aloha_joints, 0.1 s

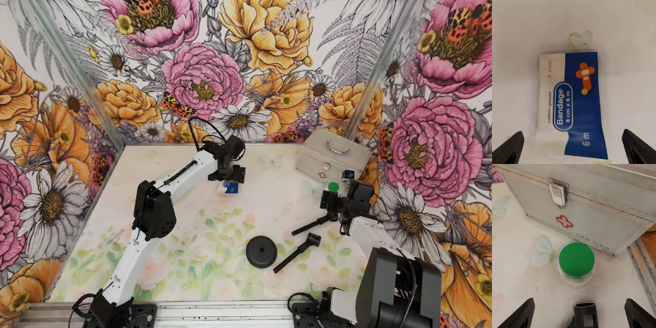R joints -18 79 37 0 -6 -5, 354 -405 111, 74 -14 -66, -19 -98 0, 90. L joints -35 145 136 -66 -9 -27, 466 5 82, 33 -4 -94, -12 -99 0, 96. Camera -68 -61 797, 65 -1 -76, -1 -100 0
[-0.614, 2.523, 2.382, -1.149, -0.156, -0.470, 1.00, -0.313, 1.371, 0.642, -0.009, -0.107, -0.088, 0.94]

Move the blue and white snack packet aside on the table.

[-0.616, 2.531, 2.385, -1.160, -0.154, -0.478, 1.00, -0.313, 1.371, 0.642, -0.009, -0.107, -0.088, 0.93]
